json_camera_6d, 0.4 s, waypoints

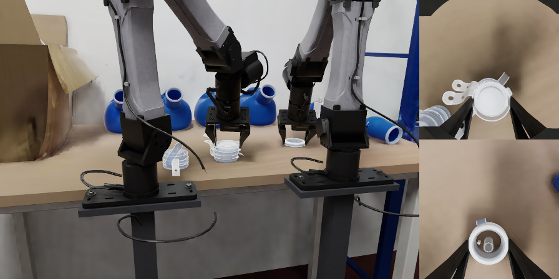R 254 1 985, 6 77 64, 99 2 -12, 61. L 47 7 847, 3 76 65, 100 3 -8, 61. Camera 276, 0 -96 -26
{"right": {"position": [0.254, 0.001, 0.985], "rotation": [0.108, -0.641, 0.760, 0.992, 0.022, -0.123], "gripper": 0.061}, "left": {"position": [0.047, 0.007, 0.847], "rotation": [0.077, -0.649, 0.757, 0.996, 0.025, -0.080], "gripper": 0.061}}

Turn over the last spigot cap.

{"right": {"position": [0.253, -0.001, 0.986], "rotation": [0.109, -0.642, 0.759, 0.992, 0.023, -0.123], "gripper": 0.050}, "left": {"position": [0.047, 0.007, 0.846], "rotation": [0.078, -0.646, 0.760, 0.996, 0.022, -0.083], "gripper": 0.054}}
